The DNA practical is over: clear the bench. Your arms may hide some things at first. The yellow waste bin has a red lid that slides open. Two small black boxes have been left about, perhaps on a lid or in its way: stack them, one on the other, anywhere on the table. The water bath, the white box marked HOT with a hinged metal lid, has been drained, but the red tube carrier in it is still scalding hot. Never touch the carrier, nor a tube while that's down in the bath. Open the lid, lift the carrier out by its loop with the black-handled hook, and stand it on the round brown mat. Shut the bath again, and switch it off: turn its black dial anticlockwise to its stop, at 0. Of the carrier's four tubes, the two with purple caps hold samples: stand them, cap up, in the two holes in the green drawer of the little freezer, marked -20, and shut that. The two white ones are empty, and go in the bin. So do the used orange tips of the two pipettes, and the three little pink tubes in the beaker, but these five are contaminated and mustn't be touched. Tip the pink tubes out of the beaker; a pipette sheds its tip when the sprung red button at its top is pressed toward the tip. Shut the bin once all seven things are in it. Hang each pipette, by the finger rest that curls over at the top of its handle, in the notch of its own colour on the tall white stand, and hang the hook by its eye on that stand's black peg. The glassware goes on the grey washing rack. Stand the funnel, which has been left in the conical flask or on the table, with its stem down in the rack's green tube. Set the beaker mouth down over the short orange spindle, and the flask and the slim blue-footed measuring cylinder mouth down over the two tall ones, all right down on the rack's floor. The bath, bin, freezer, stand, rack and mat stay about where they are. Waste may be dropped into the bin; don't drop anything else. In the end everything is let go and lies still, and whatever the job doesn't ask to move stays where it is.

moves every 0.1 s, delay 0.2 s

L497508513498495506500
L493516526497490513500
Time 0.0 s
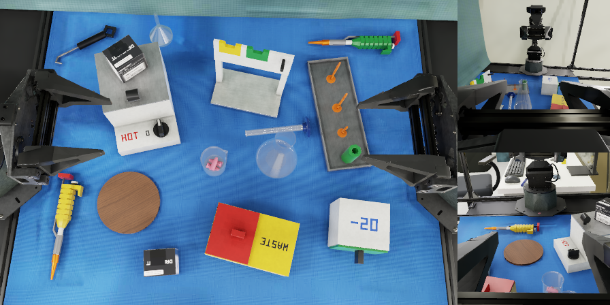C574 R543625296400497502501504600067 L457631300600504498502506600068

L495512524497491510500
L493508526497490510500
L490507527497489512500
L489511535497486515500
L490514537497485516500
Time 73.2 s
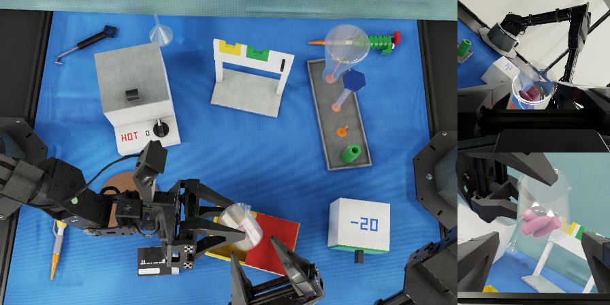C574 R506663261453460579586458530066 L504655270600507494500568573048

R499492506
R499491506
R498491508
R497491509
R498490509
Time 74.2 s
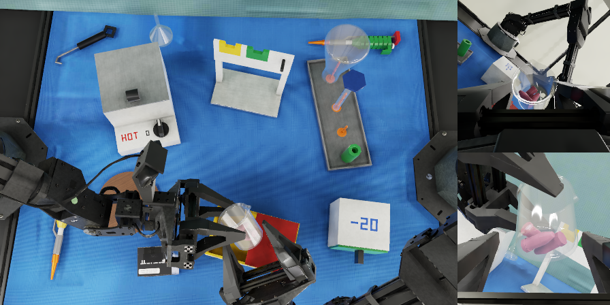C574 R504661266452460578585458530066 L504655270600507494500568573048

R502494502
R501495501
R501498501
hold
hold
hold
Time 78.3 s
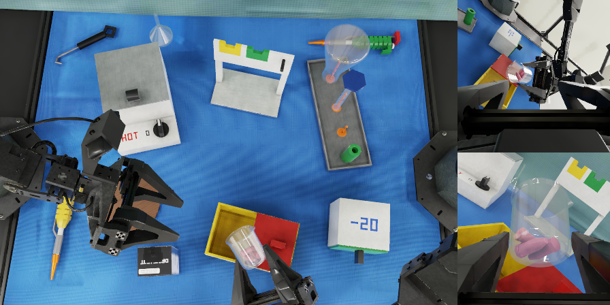C574 R507676259460490591580447529049 L479648271589536473497564577064

R500500500481499487490 L471487498504506516500
R499501502481499487490 L469486498504505516500
R498501504481499487490 L467486497506505517500
R497499507482500487490 L465484496507505517500
R497498508482501488490 L463484494507505517500
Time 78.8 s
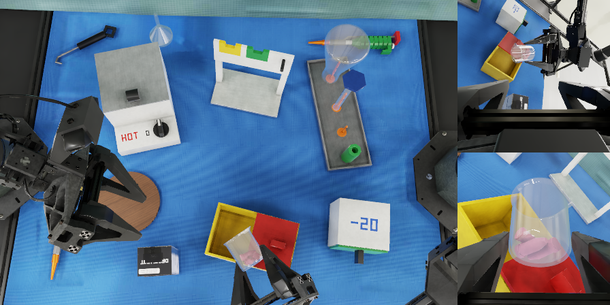C574 R506676258461524589569444546049 L467641271576557469491557582064

R498498505488500493490 L476491495505504512500
R498497504489500494490 L479492496504503511500
R498497503490500493490 L479491497504502511500
R497496504489500493490 L478490496504502511500
R497496504492500496490 L484494496504502509500
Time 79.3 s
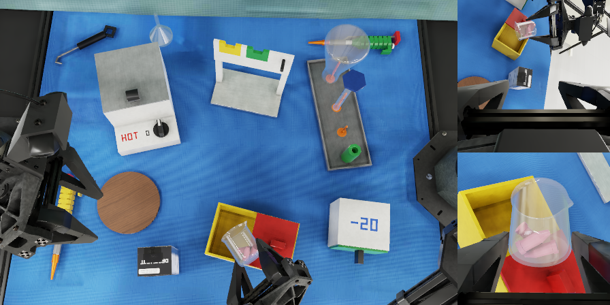C574 R505676260467548581560445558049 L454634270562573471486547587064

R495494504488500495490 L492498497502501506500
R494494504484500491490 L498501497501501503500
R493493506481501489490 L500503498
R492494508481501489490 L501503497
R493494506482501490490 L501503497
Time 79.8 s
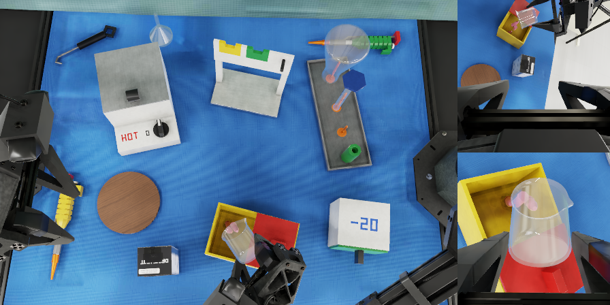C574 R505676262475566571552448567049 L449631270556578472485543589064

R492495505482501491490 L501504497
R494495502486501494490 L501503498
R494496503487501494490 L500503499
R493496503486500493490 L500501499
R493496503487500494490
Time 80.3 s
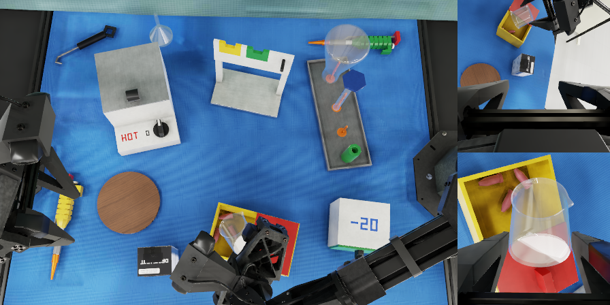C574 R503675265489584553546457578049 L449632270555579472484542589064

R495496503492501498490
R496495501496501500490
R497496497
R497495497
R497496498
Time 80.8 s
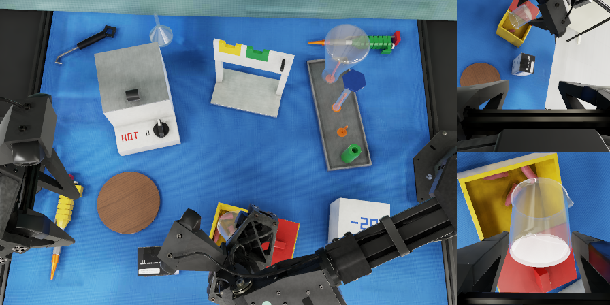C574 R502675267495590543544464582049 L449632270555579472484542589064

R497497498
R498497498
R499498499
R499498499
R499498499
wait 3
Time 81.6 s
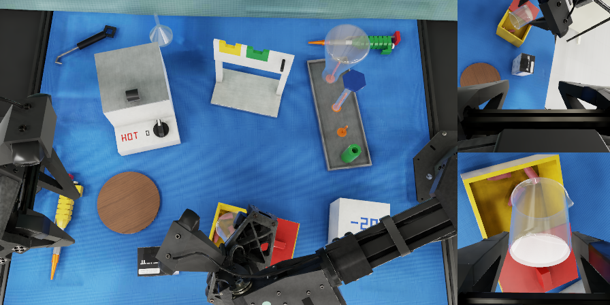C574 R501674266495591542544465583049 L449632269555579472484542589064

R509495510499493496490
R518489520498486492490
R524490529498483488490
R526494534498483487490
R528499535498483487490
R529500533498483487490
R530501531498482487490
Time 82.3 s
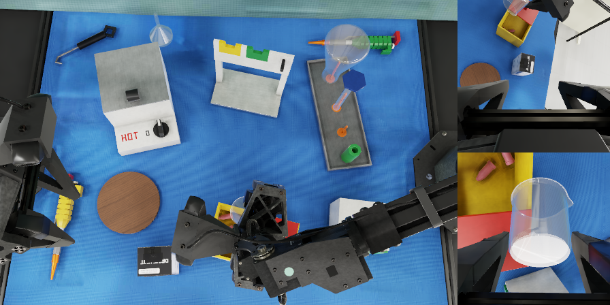C574 R509669274496593537518464592049 L449632269555579472484542589064

R531502532498482487490
R532504531498482487490
R532506531498482488490
R533509531498482488490
R533510530498481487490
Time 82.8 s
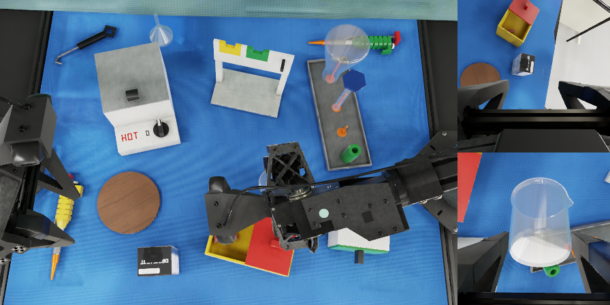C574 R521666287501595533482468593049 L449632269555579472484542589064

R534513531498481487490
R534514531498482487490
R535512530498483487490
R537510528498483487490
R528509519499489490490
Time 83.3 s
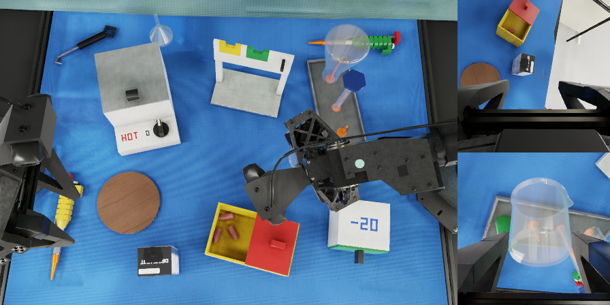C574 R535666300505595530449476583049 L449632269555579472484542589064

R528507518499489490490
R532505520499486489490
R530505519500488490490
R529513522500488490490
R528521523499486488490
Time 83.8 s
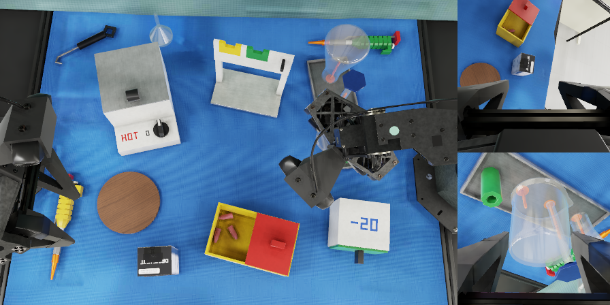C574 R547665308508595530429484569049 L449632269555579472484542589064

R523521521499489489490
R517525516499493490490
R513527511498494492490
R511528509498495492490
R510527508498496492490
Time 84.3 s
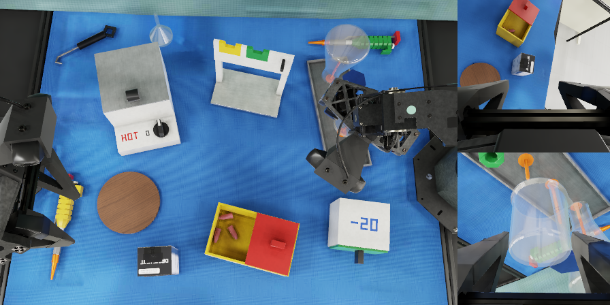C574 R555668316510594531417491555049 L449632269555579472484542589064

R510526506498497491490
R510524505498498492490
R510522504499498492490
R510521503499498492490
R510521503498498492490
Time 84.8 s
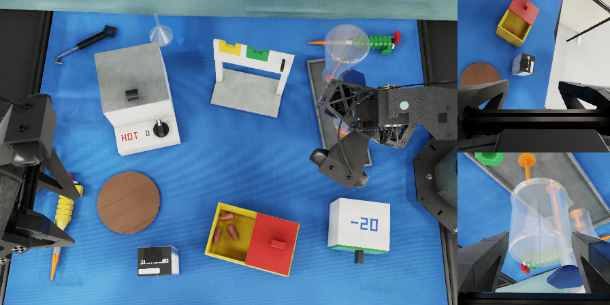C574 R556673320511595531413494550049 L449632269555579472484542589064

R510521504498498493490
R510518503498500493490
R509516501499501494490
R509515499499501494490
R508514499499500494490
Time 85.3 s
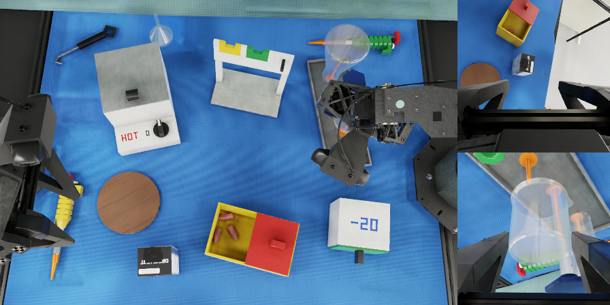C574 R557676321512594531412496547049 L449632269555579472484542589064

R508514499498500494490
R508514499498501494490
R506510499499501495490
R504506499499500497490
R503503499
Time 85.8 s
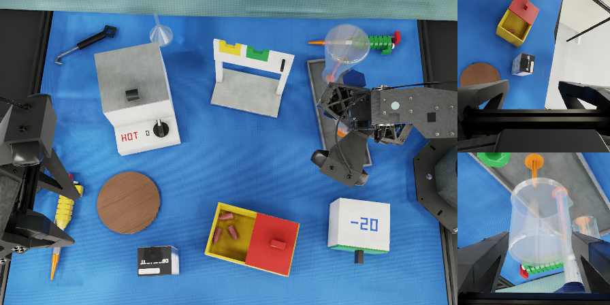C574 R558678321515594530412499547049 L449632269555579472484542589064

R502502500
R501501500
hold
hold
hold
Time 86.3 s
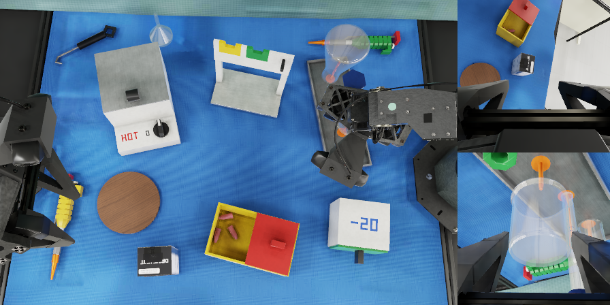C574 R559680321517594529412501547049 L449632269555579472484542589064

R499505500
R498510500501500500490
R498516500
R499518500
R499517500
R500511500
R499509499
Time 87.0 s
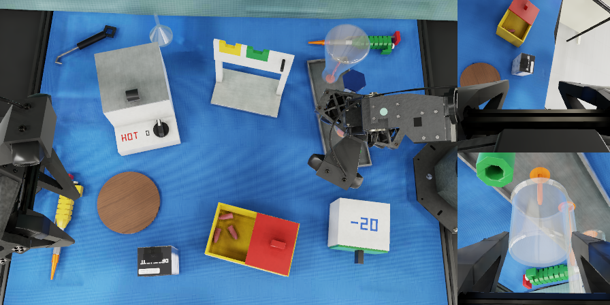C574 R559685321518594529412502547049 L449632269555579472484542589064

R499508499
R500509499
R500509499
R499508499
R499508499
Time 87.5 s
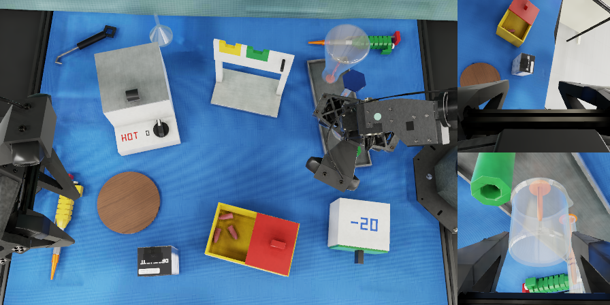C574 R559689321517594530412502547049 L449632269555579472484542589064

R500506499
R500503499
hold
hold
hold
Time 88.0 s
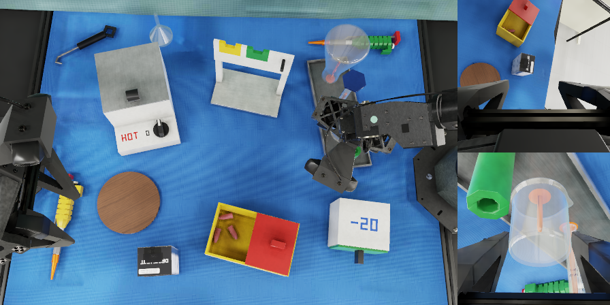C574 R559692321517594530412501547049 L449632269555579472484542589064

R500501499500500500514
R499501499500500500514
R500500500500500500513
hold
hold
hold
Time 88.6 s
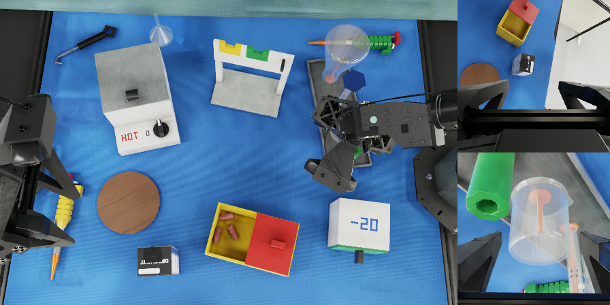C574 R559692321518594530412501547062 L449632269555579472484542589064

hold
R498493498 L503506514501494501500
R497487495 L505511528503488503500
R496484494 L506515535503486504500
R493481494 L506518539504485504500
R493479494 L506520540505484505500
R493480494 L505519537505485505500
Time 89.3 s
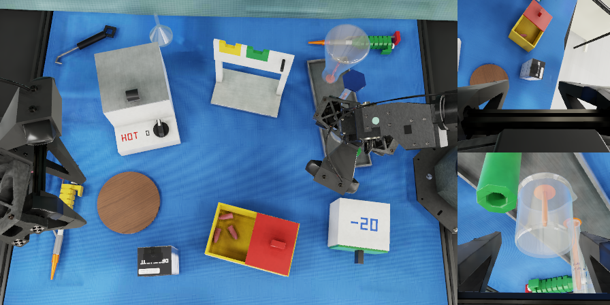C574 R559689320519594530412503548062 L451634277556581480474540588064

R493486496 L505520538505485505463
R494491498 L504521540504484506463
R494494499 L504520538504485505476
R495495499 L504520539504485505494
R495495499 L504520540504485505500
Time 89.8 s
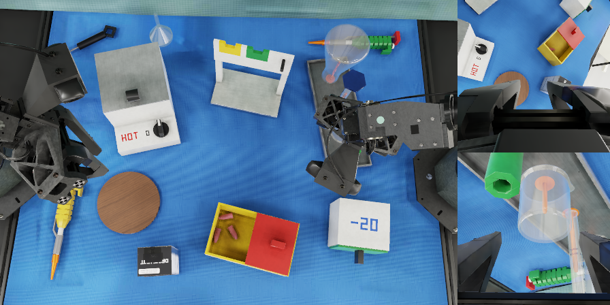C574 R559685319519593530412503548062 L454640292554584497453533582031

R495495499 L503519539504485505500
R496496499 L502519540504485505500
R497498500 L502520540503485505500
L502520540503485505500
L501520541503484505500
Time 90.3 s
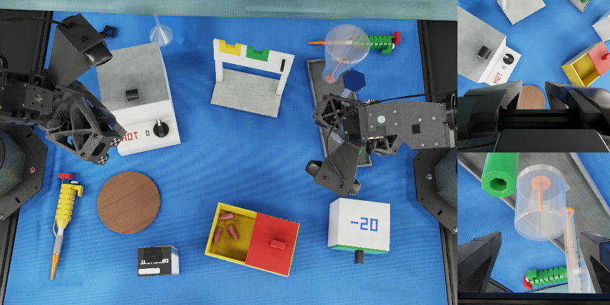C574 R557684319518594530412502547062 L457647307548587513435525572028

L501520541504484504500
L501518541504485504500
L500518541503485504500
L500517542503485504500
L502514543503485503500
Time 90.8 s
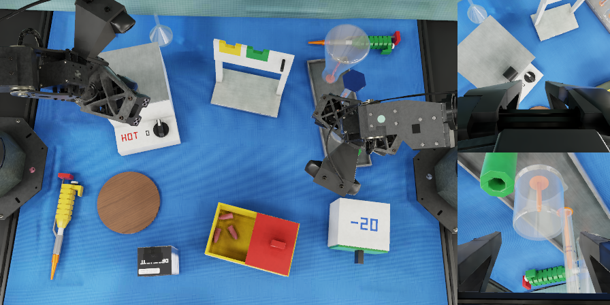C574 R557684319517594530412501547062 L460655324538589526419518556028

L502512543503485503500
L502512544503485503500
L501512544504485503500
L500512544504485503500
L500511544504485502500
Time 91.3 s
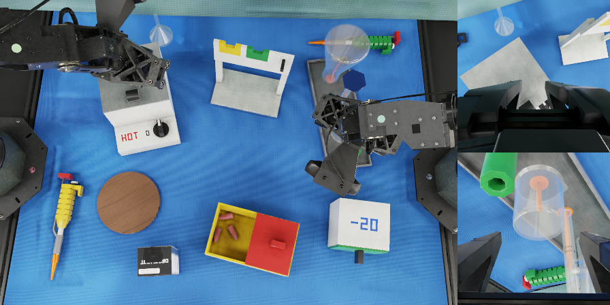C574 R557684319517594530412501547062 L462662341526590536408511538028

L499511544504485502500
L498506531503489502500
L498507530503490502500
L497510534503488502500
L496512538503486502500
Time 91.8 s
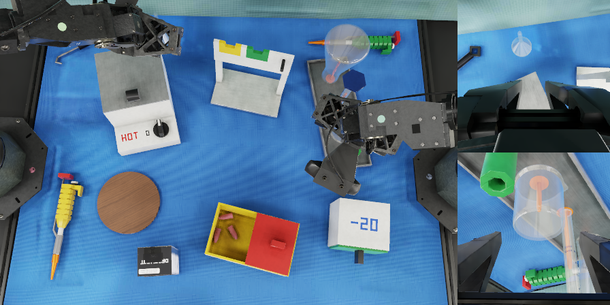C574 R557684319517594530412501547062 L463668356515589544402506519028

L495508530502489501500
L496507523502492501500
L496508520502493501500
L496508519502493501500
L495505517502493501500
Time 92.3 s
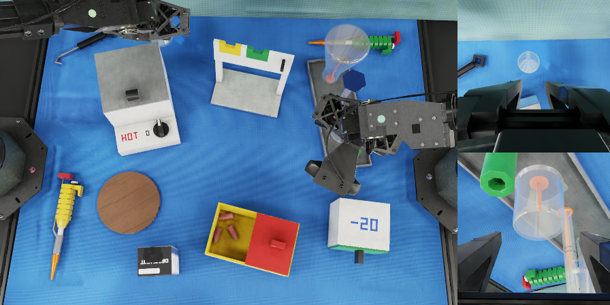C574 R557684319517594530412501547062 L464675367505588547400503505028

L495503514502494501500
L495502512502495501500
L495501512502496501500
L495501511502496501500
L495500511502496500500
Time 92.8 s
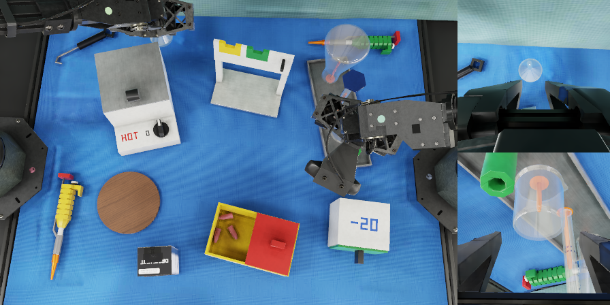C574 R557684319517594530412501547062 L464679372500588548400501498028

L495500510501496500500
L495497509501496500500
L495496507501497500500
L495494505
L495494504
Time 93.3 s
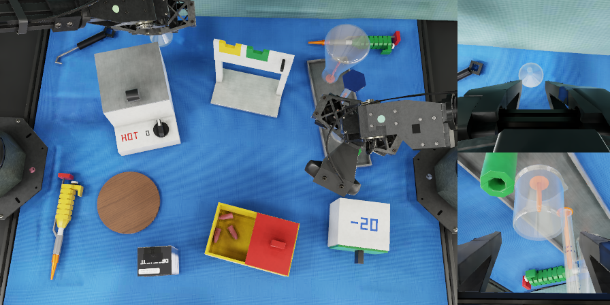C574 R557684319517594530412501547062 L464681375498587549400501495028

L495494504
L495494504
L497494504
L498495502
L500495501
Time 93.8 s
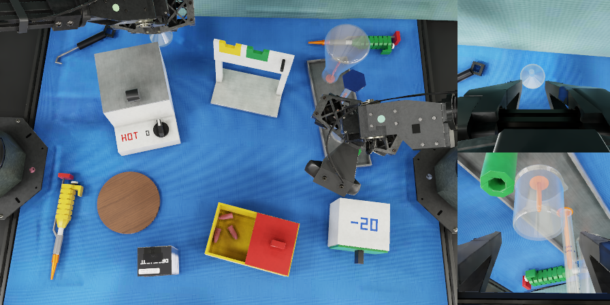C574 R557684319517594530412501547062 L463681375497587549400500494028

L500496501
L500497500
hold
hold
hold
